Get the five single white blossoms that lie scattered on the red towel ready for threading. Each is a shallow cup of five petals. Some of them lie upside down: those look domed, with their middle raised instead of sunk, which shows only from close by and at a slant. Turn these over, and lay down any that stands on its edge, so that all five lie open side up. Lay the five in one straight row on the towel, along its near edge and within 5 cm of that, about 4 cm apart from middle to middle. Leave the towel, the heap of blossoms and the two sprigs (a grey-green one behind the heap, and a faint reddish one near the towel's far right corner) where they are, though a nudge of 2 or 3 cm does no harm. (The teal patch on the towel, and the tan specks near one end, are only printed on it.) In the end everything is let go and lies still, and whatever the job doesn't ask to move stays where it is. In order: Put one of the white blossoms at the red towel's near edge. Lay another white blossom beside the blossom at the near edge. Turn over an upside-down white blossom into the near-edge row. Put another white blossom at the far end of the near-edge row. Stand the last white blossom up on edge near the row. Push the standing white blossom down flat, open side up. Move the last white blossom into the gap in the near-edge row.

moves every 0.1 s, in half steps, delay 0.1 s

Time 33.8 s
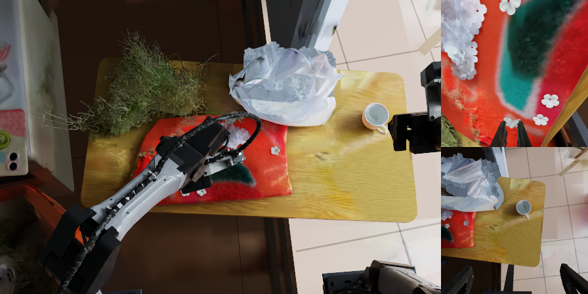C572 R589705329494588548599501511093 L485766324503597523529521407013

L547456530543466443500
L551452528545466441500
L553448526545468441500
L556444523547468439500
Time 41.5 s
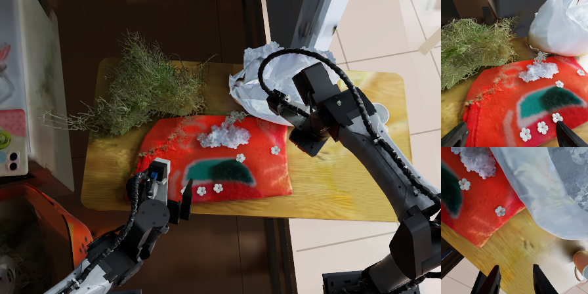C572 R545750337490599513559495581037 L471749317523550583597497475093

R473550507493474491500 L445482487487506511500
R473550507493474491500 L448486484485508510500
R473548509493472491500 L440488481483508510500
R469556510493468489500 L421474485485506508500
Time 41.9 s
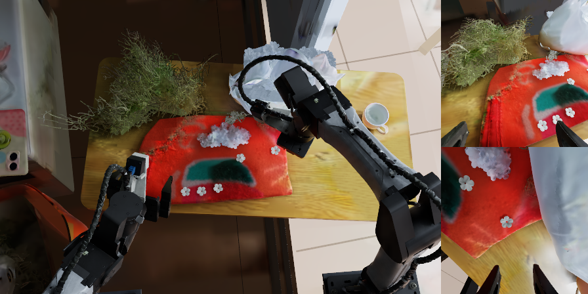C572 R540759338493599508547496588037 L461745317521555581597498476093

R475544509495474491500 L443472485489506505500
R481542506493472491500 L452476482489510505500
R485540508493472491500 L448484478485512506500
R483546508493468491500 L432480482485508504500
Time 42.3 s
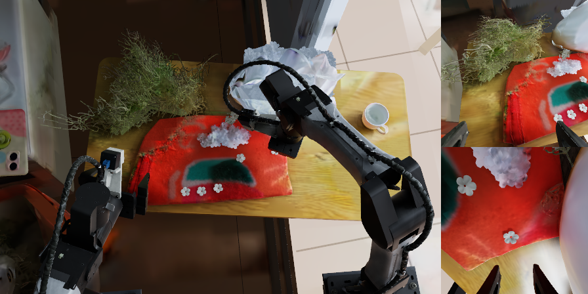C572 R536767339496600503535498594037 L449741317518559579598499479093

R488542501491474491500 L450476482492510503500
R492526497493482493500 L466482480492514503500
R496508500496490496500 L474490479492514501500
R500500500498494496500 L472488483494512501500
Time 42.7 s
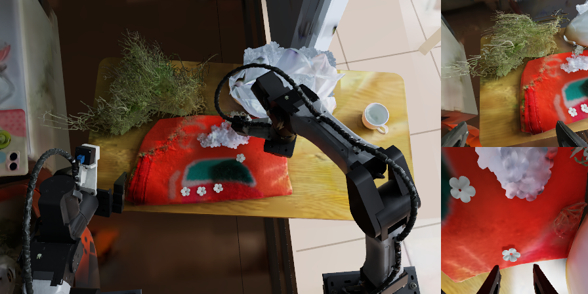C572 R534772340499600500525500597037 L438739316516562577598500480093

R500500498498496496500 L475488487496510502500
L483488488496512502500
R500502496 L487488488496510500500
R502502496 L489488489498508500500
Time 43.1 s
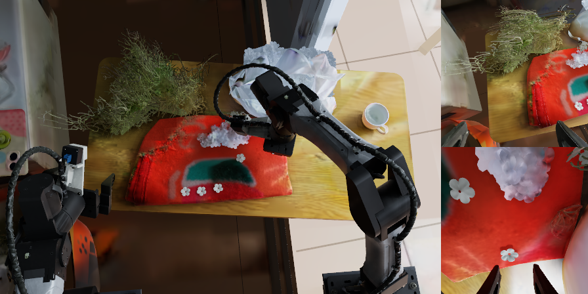C572 R534772341499600501523499597037 L433738316516564575598500479093

R505504495 L491488489498508500500
R505506495 L491488491498506500500
R503504494 L489486491
R502502496 L493486491
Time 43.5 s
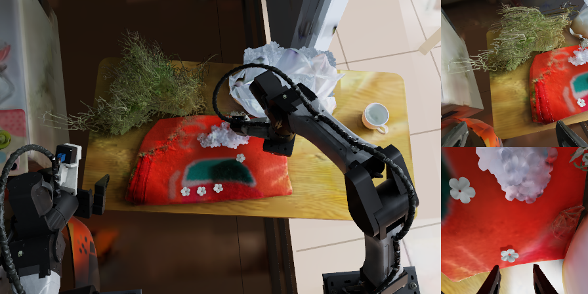C572 R534772341500600500522499597037 L431738315517566574598500478093

L499488492
L505488493
L505488493
L503488492
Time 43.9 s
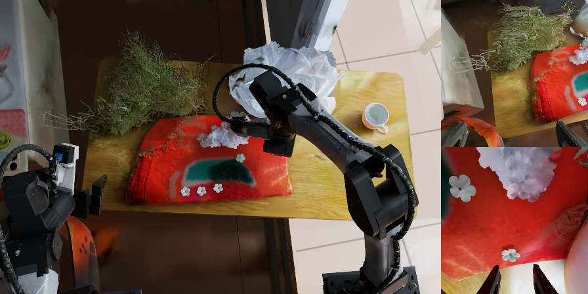C572 R534773340501600500522500597037 L429738315517566573598500478093

L503488492
L503490494
L503492494
L502496496
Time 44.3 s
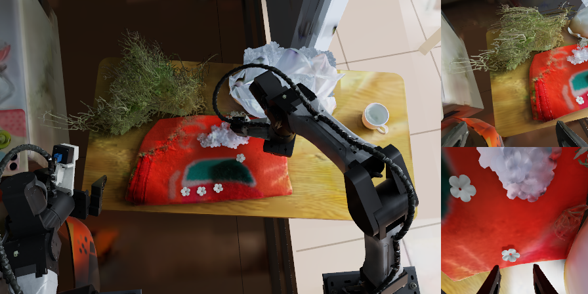C572 R534773340501600500522500597037 L430737315518566573597499477093

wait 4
R498504496
R499510492
R497514488
R497518488
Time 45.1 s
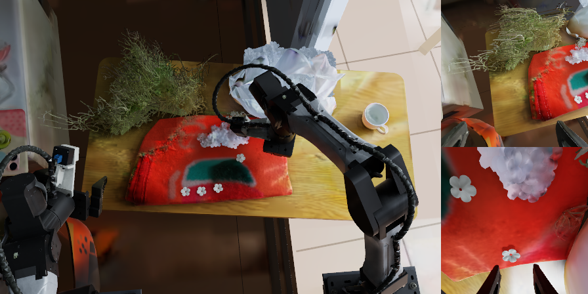C572 R534773340501600500522500598037 L430736314519566573597499476093

R497518492
R498518498
R498516500
R500512498
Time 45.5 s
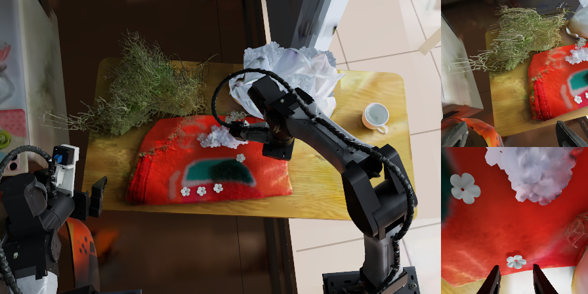C572 R534775339501600499521501598037 L430736314519566573597499476093

R500508498
R500508496
R500506496
R500508496
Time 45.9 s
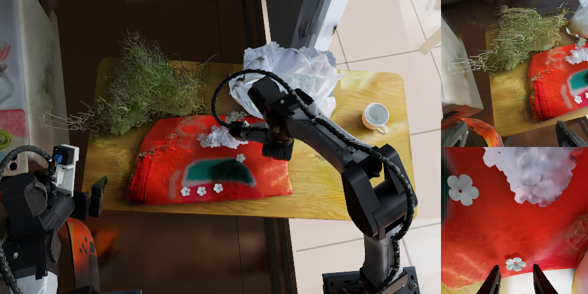C572 R534776339501600500521500598037 L430736314519566573597499476093

R500506498
hold
hold
hold
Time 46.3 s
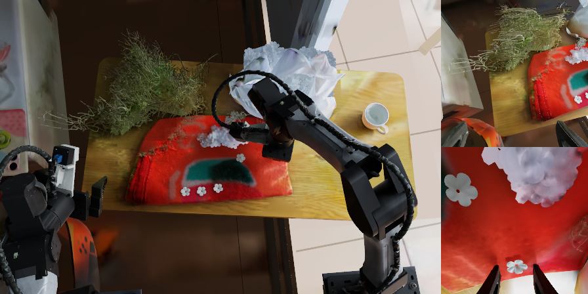C572 R534776338501600500522500598037 L430736314519566573597499476093

hold
R500504498
R500510498
R500512498
R500514500
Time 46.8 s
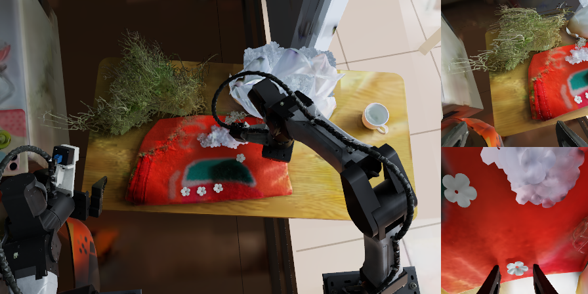C572 R534777338501600500522500597037 L430736314519566573597499476093

R500512502
R500500500
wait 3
R500500500500500500474
R500500500500500500474
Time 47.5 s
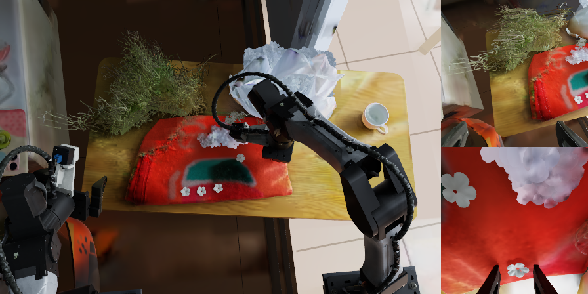C572 R534777338501600500522500597031 L430736314519566573597499476093

R500500500500500500486
hold
hold
hold
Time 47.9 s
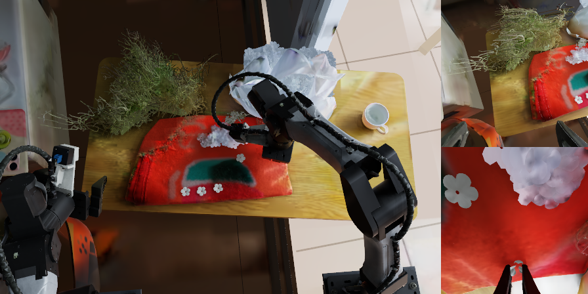C572 R533777338501600500522500598014 L430736314518566573597499476093

R502500502500500500507
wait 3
R500484500
R500470500
R490452485500498500500
R479434471
R464436449502496502500
R453440436504496502500
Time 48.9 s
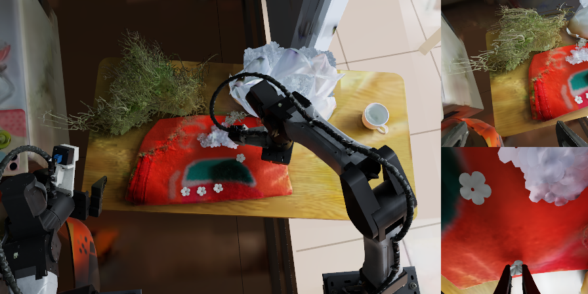C572 R533776336502600498522502598014 L430736314518566573597499476093

R464452449
R471476442
R477492443500502500500
R477498443
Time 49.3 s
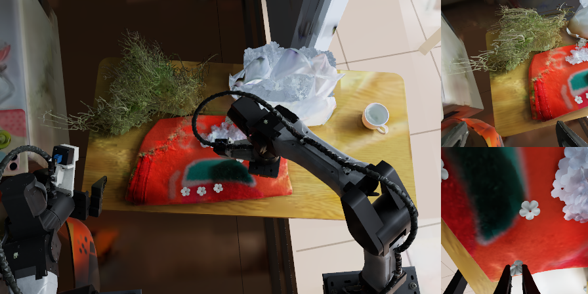C572 R525771326501600499518501598014 L430736314518566573597499476093

R478488465
R478490479505502507500
R482494486507504507500
R482500484505502507500
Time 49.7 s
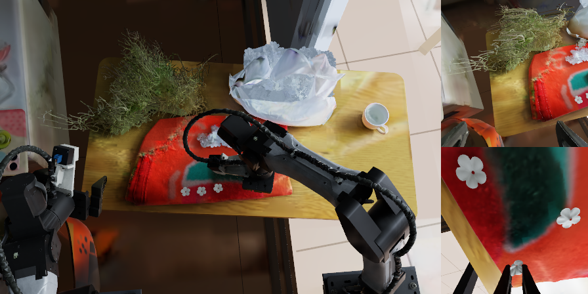C572 R522773319503600497517502599014 L430736314518566573597499476093

R482498486505502505500
R479494489505500507500
R483494492505502507500
R489496493505502505500
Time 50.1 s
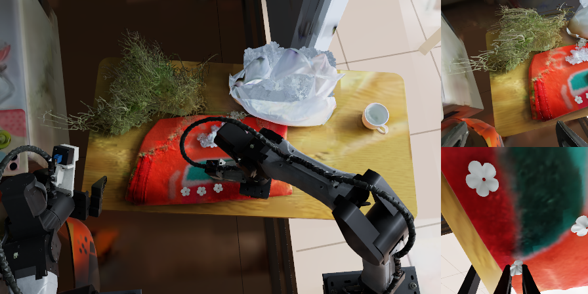C572 R521775317503600498517502599014 L430736314518566573597499476093

R491498495504502504500
R490500499504500504500
R492498503504500504500
R494498501
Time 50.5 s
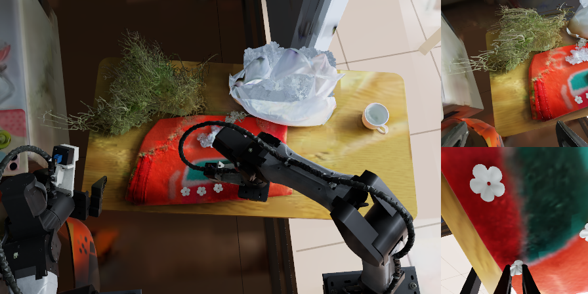C572 R520776316502600499517501598014 L430736314518566573597499476093

R496496500
R498496500
R498494500
R496494500
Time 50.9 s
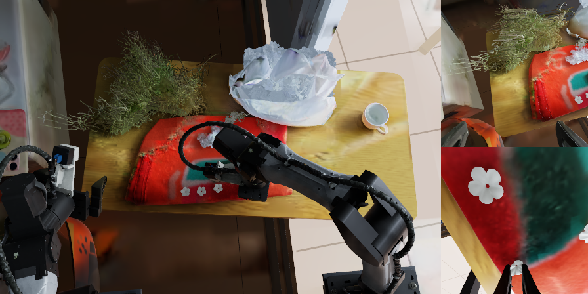C572 R520777316502600499517501598014 L430736314518566573597499476093

R498494500
R498494500
R498494500
R498494500
R498494500
R498494500
R498496500
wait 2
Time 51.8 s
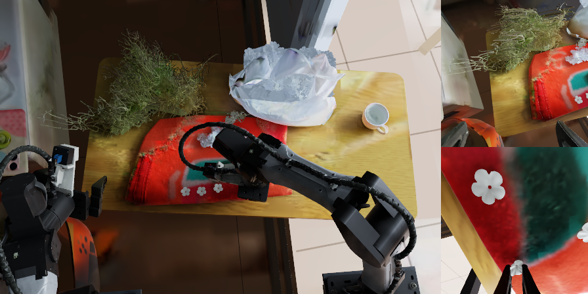C572 R519776316501600500517500598014 L430736314518566573597499476093

hold
R500500500500500500523
R500500500500500500523
R500500500500500500513
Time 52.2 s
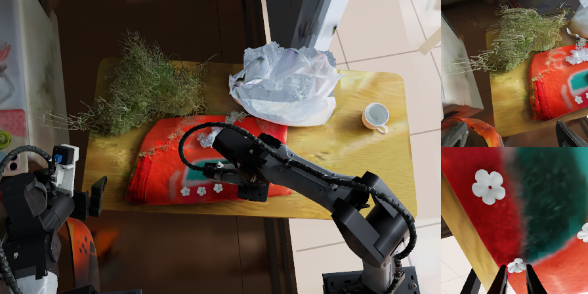C572 R519776316501600500517500598029 L430736314518566573597499476093

hold
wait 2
R500484500500496496500
R500468500501490490500
R494452519500480482500
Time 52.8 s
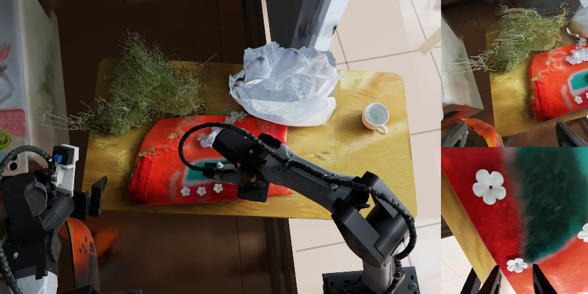C572 R519776315501600499517501599036 L430736314518566573597499476093

R487442541501474476500
R487466559500470468500
R502502555495470459500
R518524532491474461500
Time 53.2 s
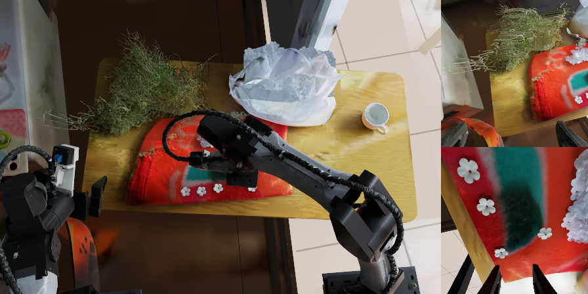C572 R512765323505600505507495600036 L430736314518566573597499476093

R523528525490476463500
R519520524492478467500
R510516531495478471500
R511520525495482475500
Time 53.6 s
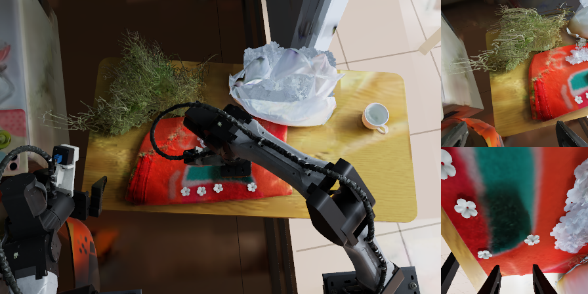C572 R511768328517598504497496600036 L430736314518566573597499476093

R518524516493484475500
R518524514493484475500
R514526514495484475500
R514528514495484475500
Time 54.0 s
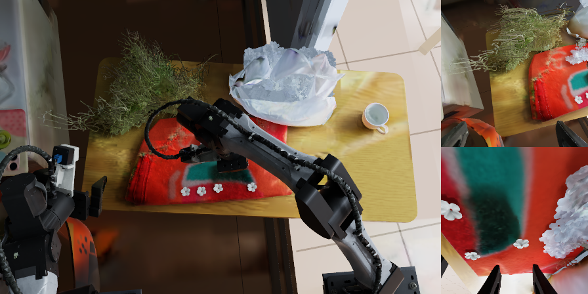C572 R511769332523597506490497599036 L430736314518566573597499476093

R515528512495484477500
R513526510494486479500
R514522504494490481500
R514518502494492483500
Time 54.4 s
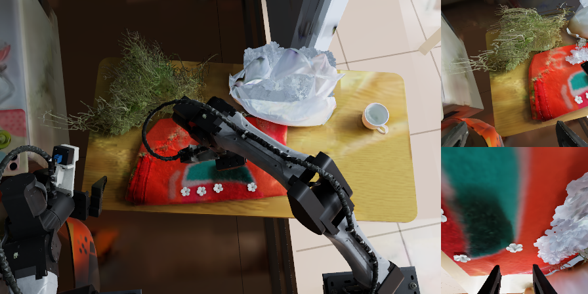C572 R511770334528596507485497599036 L430736314518566573597499476093

R514516498494494485500
R514516498493494487500
R514518498493494487500
R512518499495494487500
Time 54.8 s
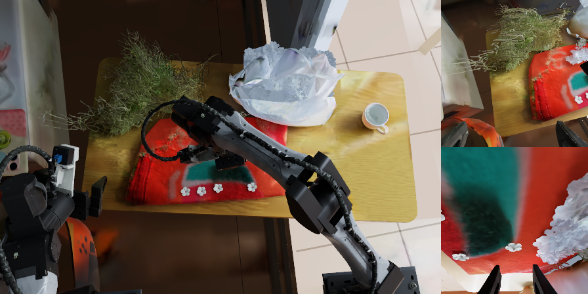C572 R511770334529595507484498599036 L430736314518566573597499476093

R512516499495496489500
R508510499497498494500
R504502498
hold
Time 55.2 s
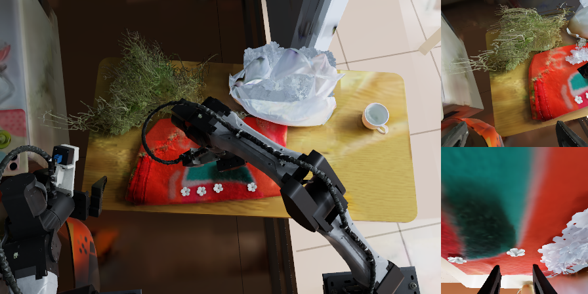C572 R512773334534594505482501598036 L430736314518566573597499476093

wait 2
R502504502
R504508502
R504512502
R504518500
R502522500
